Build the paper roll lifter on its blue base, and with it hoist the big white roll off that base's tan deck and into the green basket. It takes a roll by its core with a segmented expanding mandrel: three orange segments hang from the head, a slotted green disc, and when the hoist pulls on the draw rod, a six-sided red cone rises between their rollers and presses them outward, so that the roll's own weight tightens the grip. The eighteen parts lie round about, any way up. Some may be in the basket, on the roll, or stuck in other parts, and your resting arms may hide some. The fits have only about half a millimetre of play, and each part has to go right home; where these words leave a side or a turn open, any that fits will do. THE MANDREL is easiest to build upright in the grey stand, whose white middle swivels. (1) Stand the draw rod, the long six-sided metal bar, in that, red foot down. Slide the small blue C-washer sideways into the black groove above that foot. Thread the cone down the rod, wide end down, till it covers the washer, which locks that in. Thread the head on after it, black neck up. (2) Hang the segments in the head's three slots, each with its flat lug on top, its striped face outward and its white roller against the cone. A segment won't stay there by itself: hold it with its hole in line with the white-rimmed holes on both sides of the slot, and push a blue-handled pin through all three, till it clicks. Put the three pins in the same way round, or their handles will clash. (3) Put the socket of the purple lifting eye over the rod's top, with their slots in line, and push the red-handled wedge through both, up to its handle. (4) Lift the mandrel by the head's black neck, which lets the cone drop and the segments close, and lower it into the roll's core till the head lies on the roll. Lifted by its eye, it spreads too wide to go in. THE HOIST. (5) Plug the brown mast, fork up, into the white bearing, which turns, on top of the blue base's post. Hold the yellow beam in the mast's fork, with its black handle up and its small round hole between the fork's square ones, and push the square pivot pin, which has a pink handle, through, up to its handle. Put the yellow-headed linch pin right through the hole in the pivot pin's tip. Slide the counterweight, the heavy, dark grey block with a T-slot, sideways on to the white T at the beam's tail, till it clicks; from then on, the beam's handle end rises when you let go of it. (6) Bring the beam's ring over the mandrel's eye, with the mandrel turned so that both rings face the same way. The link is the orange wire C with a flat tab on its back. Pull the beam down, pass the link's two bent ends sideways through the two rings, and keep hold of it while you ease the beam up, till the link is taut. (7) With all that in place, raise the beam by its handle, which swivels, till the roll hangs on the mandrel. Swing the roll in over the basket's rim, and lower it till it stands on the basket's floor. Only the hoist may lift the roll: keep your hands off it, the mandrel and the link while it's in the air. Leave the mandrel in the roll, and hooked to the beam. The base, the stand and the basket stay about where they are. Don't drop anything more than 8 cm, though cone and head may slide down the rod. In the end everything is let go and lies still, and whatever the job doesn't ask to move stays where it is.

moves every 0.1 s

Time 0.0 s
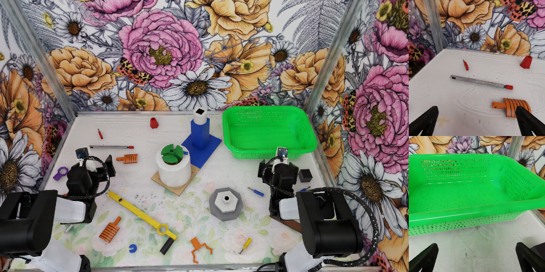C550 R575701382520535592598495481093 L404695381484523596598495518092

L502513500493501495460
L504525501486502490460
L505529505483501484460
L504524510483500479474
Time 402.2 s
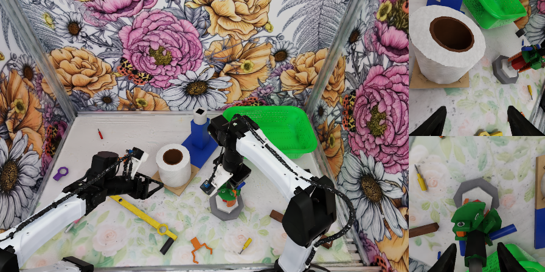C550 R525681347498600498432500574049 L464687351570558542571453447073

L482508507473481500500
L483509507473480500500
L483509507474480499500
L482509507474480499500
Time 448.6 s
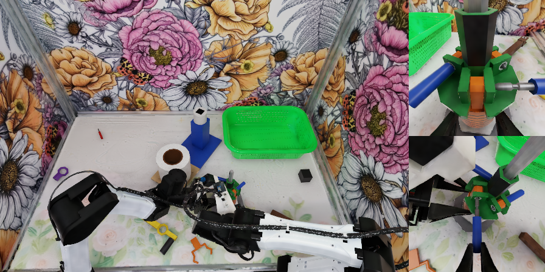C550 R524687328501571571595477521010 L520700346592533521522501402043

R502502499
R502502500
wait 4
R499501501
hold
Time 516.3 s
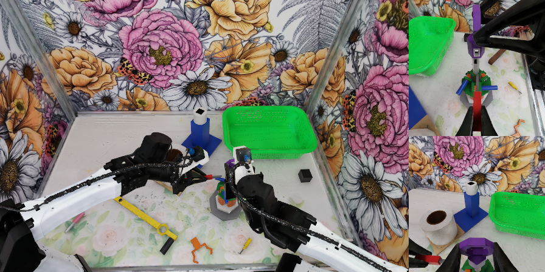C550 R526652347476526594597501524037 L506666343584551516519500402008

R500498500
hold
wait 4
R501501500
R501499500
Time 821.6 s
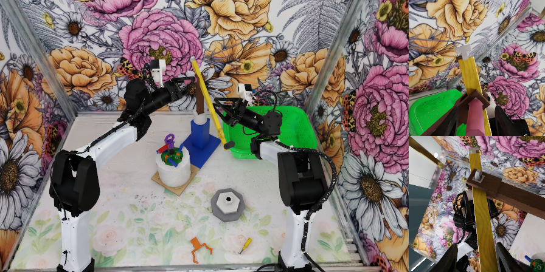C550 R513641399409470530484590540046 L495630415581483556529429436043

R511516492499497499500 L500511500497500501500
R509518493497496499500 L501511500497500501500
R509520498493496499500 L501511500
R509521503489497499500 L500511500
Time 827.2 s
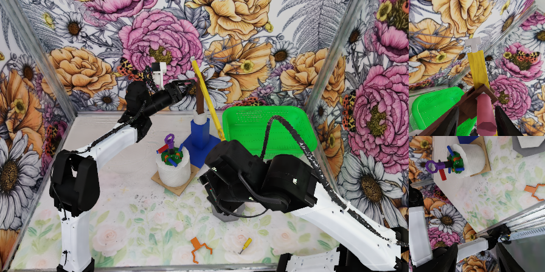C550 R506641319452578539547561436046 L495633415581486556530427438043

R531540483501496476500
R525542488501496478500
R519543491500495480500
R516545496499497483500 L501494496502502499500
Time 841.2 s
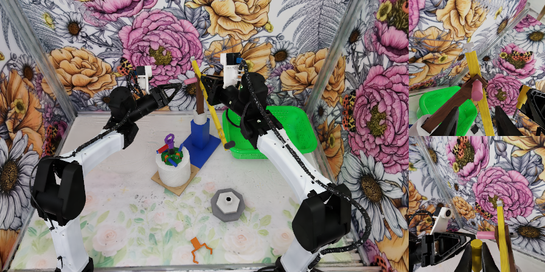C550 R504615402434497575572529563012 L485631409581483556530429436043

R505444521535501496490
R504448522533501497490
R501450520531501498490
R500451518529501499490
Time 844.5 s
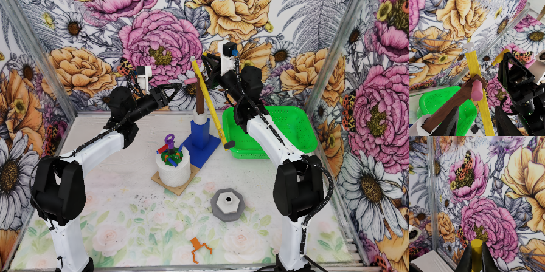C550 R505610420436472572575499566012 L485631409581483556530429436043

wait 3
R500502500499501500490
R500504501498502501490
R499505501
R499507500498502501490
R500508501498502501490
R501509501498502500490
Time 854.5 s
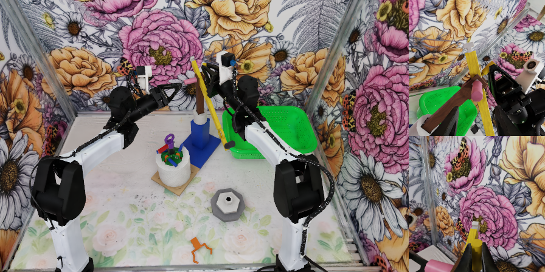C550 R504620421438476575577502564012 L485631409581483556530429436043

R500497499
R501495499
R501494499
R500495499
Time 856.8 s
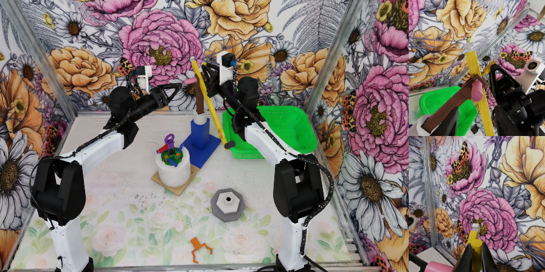C550 R505619420438474574577501564012 L485631409581483556530429436043

R499507500
R499505499
R500505499
R500506500
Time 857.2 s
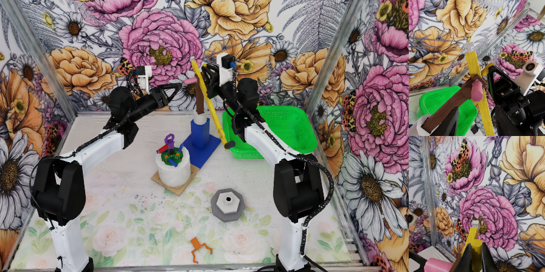C550 R505620420438474574577501564012 L485631409581483556530429436043

R500505500
R500505500
R500505500
R500505500
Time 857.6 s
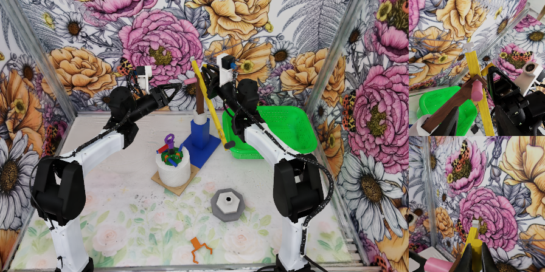C550 R505620420438473574577501564012 L485631409581483556530429436043

R499505500
R499505500
R499505500
R500505501
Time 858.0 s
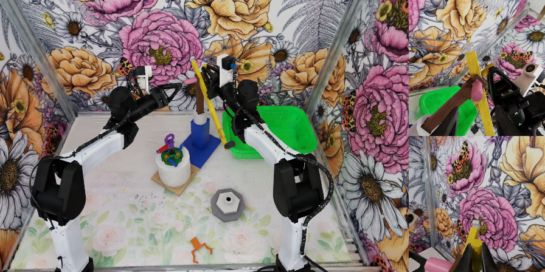C550 R505620420438472574577501564012 L485631409581483556530429436043

R500504501
R500504501
R499504501
R499504501
R500504501
R500504501
R500504501
R499504501
R499504501
R500504501
R500504501
R499504501
R499503501
R500503501
R500503501
R499503501
R499503500
R499503501
R500503501
R500501500499500500524
R500499500500500500524
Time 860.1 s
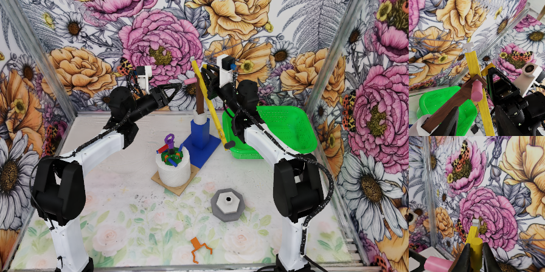C550 R505623421438475574577501564025 L485631409581483556530429436043

R500498500500500500518
R501486497505500502500
R501483496506500502500
R501483496506500502500
R501483496506500502500
R501484496506500502500
R501484496505500502500
R501484496505500502500
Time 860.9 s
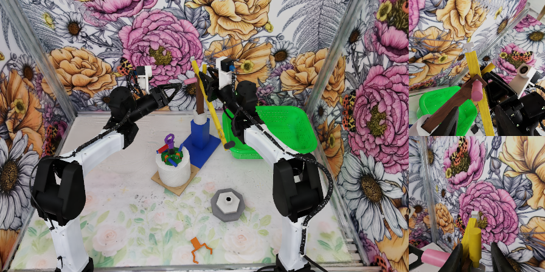C550 R504625421438477575577503564034 L485631409581483556530429436043

R501485496505500501500
R501486497505500501500
R501487497504500501500
R501489498503500501500
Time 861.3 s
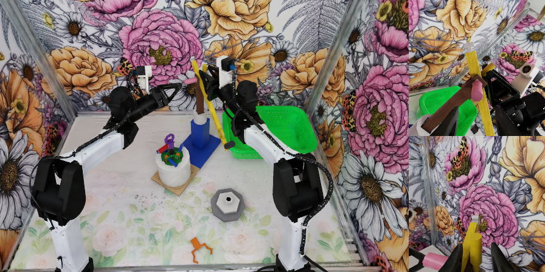C550 R505622421438474574577502564034 L485631409581483556530429436043

R501492498
R501496499
hold
hold
R506495492502499500500 L498502502499498500506
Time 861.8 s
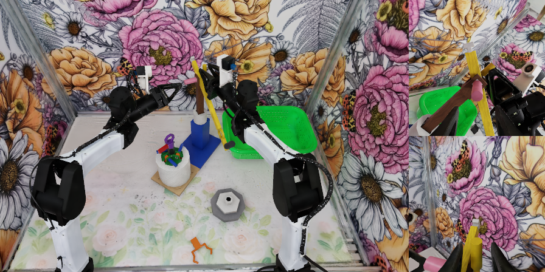C550 R505621420438473574577501564034 L485631409581483556530429436044

R511492485504497500500 L497503505497497500506
R513494480504497500500 L498503505498497500500
R515495477503498500500 L498503504498497500500
R516500477500499499525 L498503504498498500500
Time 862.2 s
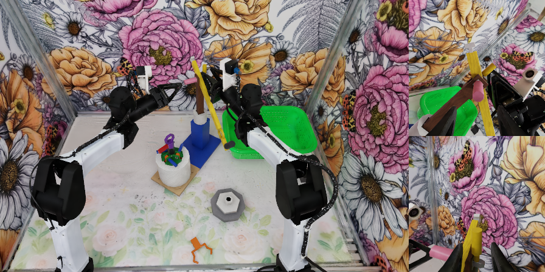C550 R507623417437472572575500566040 L484632409581484557530429437049

R515507477497499499525 L498503503
R518514480494501497513 L498503503
R522517483492502496500 L499503503
R529520485490504494500 L499502503
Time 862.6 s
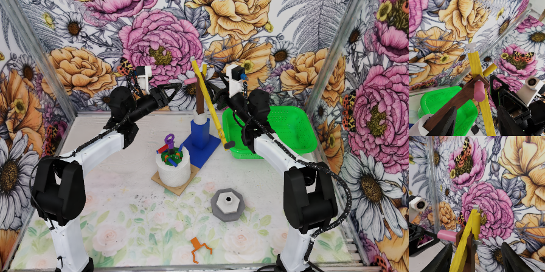C550 R513626412437477574576501565058 L484632409580484557531428437049

R534524486488506492500 L499502502
R537528485486507491500 L499498500501499501500
R538531484485507490500 L499496499502499501500
R531531485486506491500 L499494498503499501500
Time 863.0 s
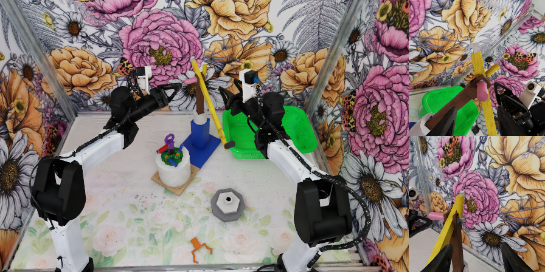C550 R525630409442488580581501559058 L484633410580485558531428439049

R531533484485506491500 L499489490505499502500
R532535481485506491500 L500484482508499503500
R536537479484507491500 L499480474509499504500
R537536476485507491500 L497474467513498504500
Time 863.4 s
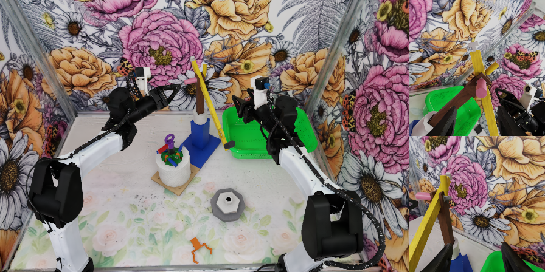C550 R536636405448501586586500552058 L483632408579486559535430437049

R535535474485507492500 L498470462516498504500
R534537472484507492500 L498470462518498505500
R524532478487504494500 L499476471516498503500
R523534478487504494500 L500481471517497504500
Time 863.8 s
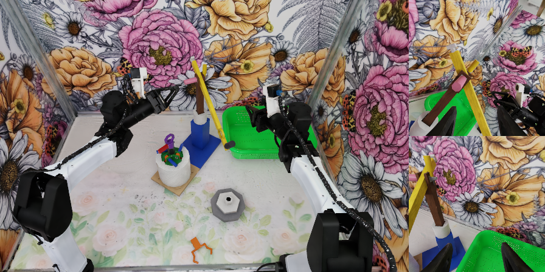C550 R547641399456512589589499545058 L483626399579483559539439431049

R524537476486505494500 L501486469517497505500
R529541472484506494500 L502488463519497507500
R521532476487504495500 L501484470517498505500
R522533477487505495500 L501483471518497505500
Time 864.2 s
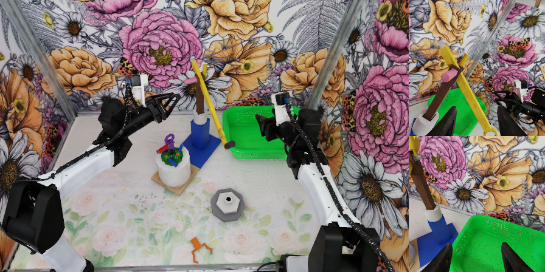C550 R555647394462521590592498539058 L484627392579482559543448426049

R523538477486506495500 L502488472519497505500
R530545474483508494500 L505495468519497507500
R525538477485507495500 L504493473517497505500
R523538477485506495500 L504491474518497506500
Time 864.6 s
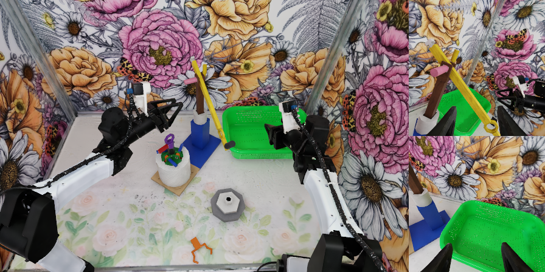C550 R563654388470532590595497532058 L486628385579481558549461422049

R524542475484506495500 L503491474519496506500
R528548472482507495500 L504495471520496507500
R529550471481507496500 L506497469521496507500
R528550472480506496500 L506498470522496507500
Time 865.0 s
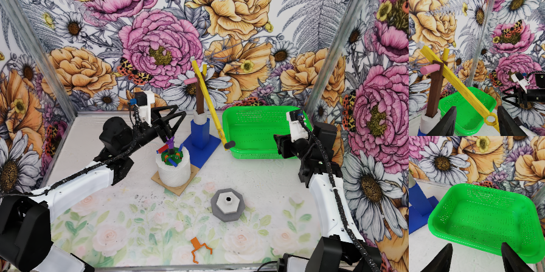C550 R573663383479544587597496525058 L488630378579480558553476419049

R526550472480506497500 L505497472522496507500
R529548475479506496500 L505498472523495508500
R532548477478507496500 L506499470525494508500
R527542482481505497500 L504497473522495507500
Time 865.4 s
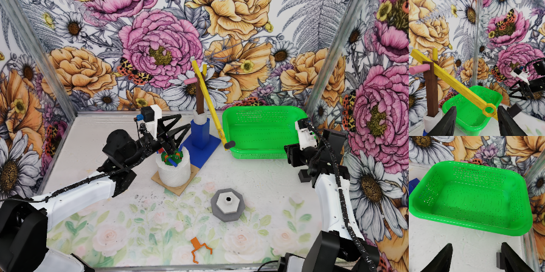C550 R583673378488558581598495518058 L492635371580479557557495418049

R526541484481504498500 L504497475522495506500
R525538485482504499500 L502497477522495506500
R525537486483504500500 L503498476521495506500
R525540485482504501500 L505501474523495507500
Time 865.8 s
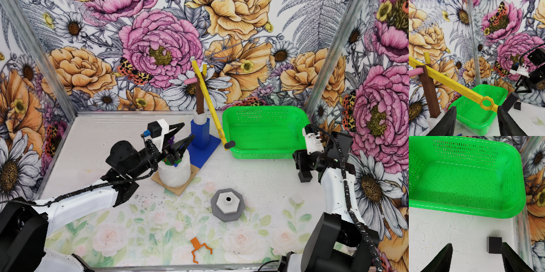C550 R593682377494568573599495513058 L494638365580478556559513421049

R526541483481503501500 L506503473525494507500
R518533485484502501500 L503500478522495505500
R515534483484502502500 L505502479523495504500
R513535480484501503500 L508504480525494504500
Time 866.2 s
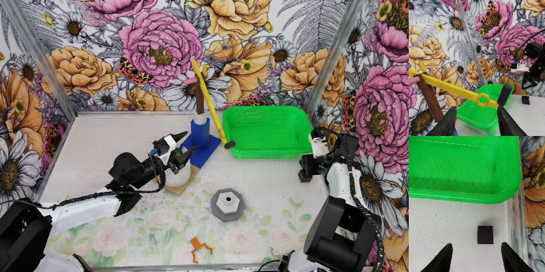C550 R601690375497577564599496510058 L497641359580474554560532427049

R512535480485501503500 L519514485521496505500
R510535479485502504500 L528523493516498506500
R504531480486501504500 L530525500513499506500
R500523483489500504500 L519511500510499503500
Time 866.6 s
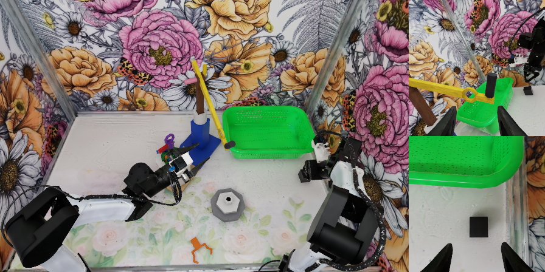C550 R605698372497582557600498508058 L506653358582477552556546431049

R501519487492500503500 L516502501509500500500
R502516490494500502500 L514497500507501499500
R503516492495501502500 L517502501505501499500
R504516494495501502500 L516508500502502501500
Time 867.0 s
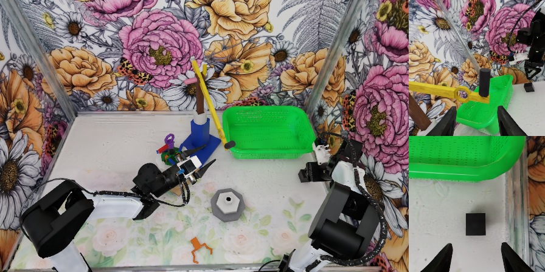C550 R607700372498584555600498507058 L510656359583477551555550433049

R503514494496501501500 L513506500
R502513494496500501500 L511502500503502500500
R501510494496500501500 L508498499503501499500
R498513494495500502500 L507496498503502499500
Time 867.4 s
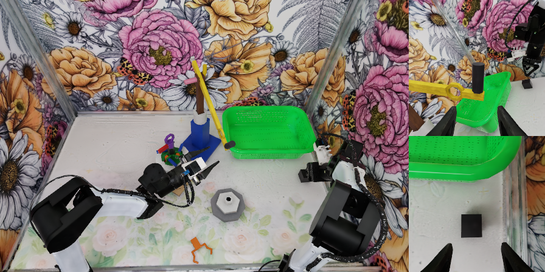C550 R608702372499584555600497506058 L513659360584479551554551432049

R495515494494499503500 L507494498503502498500
R493516494494499503500 L508495499503502498500
R492517494494498503500 L509497499502502498500
R492516494494498503500 L509497498502502498500
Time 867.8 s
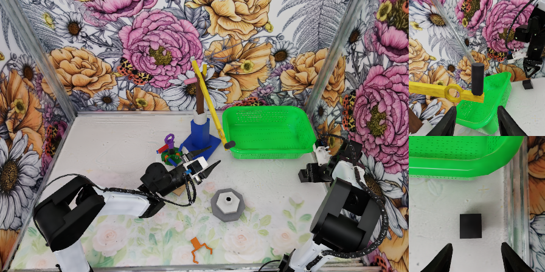C550 R608704372498585553600498506058 L514660361584479551553551432049

R492515494495498503500 L507495497502502498500
R492512494495498503500 L505494497503502498500
R493510494496499503500 L503494497503501498500
R492510493496499503500 L503494497502501498500
R492510493496499503500 L503494497502501498500
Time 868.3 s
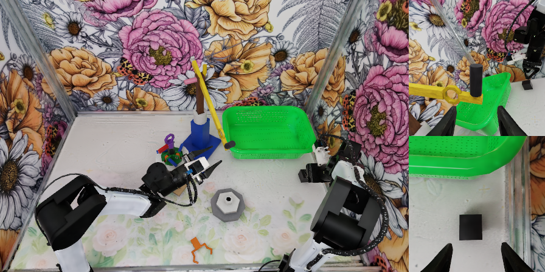C550 R608705373498585553600498507058 L515660361584479550553551432049

R492510493495499503500 L503495498502501498500
R493510493495499503500 L502496498
R493509492496499503500 L501498499
R495506493497499502500
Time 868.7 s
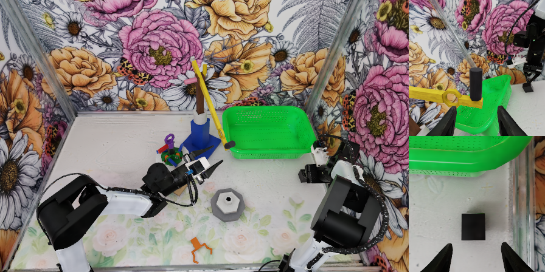C550 R607706372496586551600500507058 L516658360584477549554551433049

R496504494
R497503495
R497502496
R498501498
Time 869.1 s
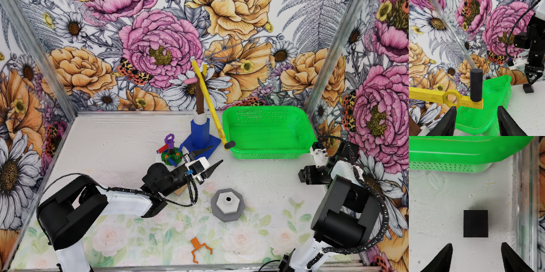C550 R607707371495587549600501508058 L516658360584477549554551433049

hold
hold
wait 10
R503505507502501499500
R505510513504502498500
